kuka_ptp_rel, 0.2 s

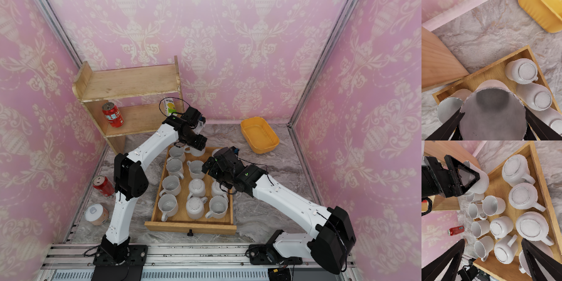R joints 44 74 59 -33 3 66, 269 -62 204, 52 43 -73, -23 -76 -61, 94. L joints -32 130 127 -63 1 -3, 450 15 163, 34 -23 -91, -49 -87 4, 75. Camera -125 -55 890, 63 0 -77, 0 -100 -1

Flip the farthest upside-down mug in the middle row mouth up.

R: PTP_REL {A1 1.15, A2 0.79, A3 1.00, A4 -0.93, A5 1.38, A6 0.13}
R: GRIP(94.4)
L: PTP_REL {A1 -0.20, A2 0.53, A3 -0.01, A4 0.67, A5 -0.31, A6 0.32}
L: GRIP(61.5)
